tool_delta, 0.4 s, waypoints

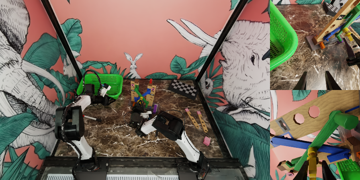R 42 747 507, 26 -3 97, -37 92 12, 25. L -159 737 521, 76 53 37, 63 -45 -63, 32. Camera 879, 1 77 64, 100 -1 0

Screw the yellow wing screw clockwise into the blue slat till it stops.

R503498500501502502526 L500500500500500500501
